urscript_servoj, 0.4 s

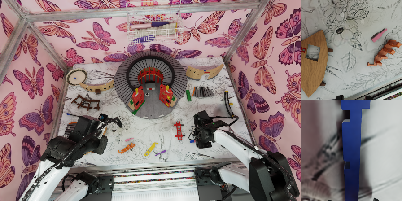R joints 15 77 34 -45 0 103, 176 -255 21, 0 0 -100, -100 -3 0, 38. L joints -26 57 58 -72 -2 -1, 179 219 193, 31 -14 -94, -42 -91 -1, 20. Camera 25 7 869, 44 -2 -90, -6 -100 -1
servoj([0.2669, 1.3523, 0.5863, -0.7867, 0.0072, 1.8014]) # right
rq_move(150) # right
servoj([-0.4590, 0.9916, 1.0201, -1.2520, -0.0313, -0.0097]) # left
rq_move(198) # left

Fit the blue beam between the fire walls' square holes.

servoj([0.2673, 1.3813, 0.5766, -0.7516, 0.0077, 1.7934]) # right
rq_move(200) # left
